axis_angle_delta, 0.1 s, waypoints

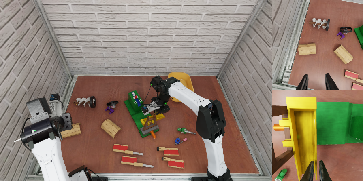R 354 -51 106, -6 18 -98, 91 41 2, 13. L 208 380 283, 60 12 -79, 20 -98 0, 28. Camera -131 70 901, 63 0 -77, 0 -100 0

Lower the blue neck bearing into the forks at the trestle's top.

right position: 0.0 -1.4 2.9; rotation: -0.15 0.98 -0.14 0.6; gripper: 1.4
left position: 0.0 0.0 -0.1; rotation: 0.06 0.60 0.80 0.4; gripper: 2.8
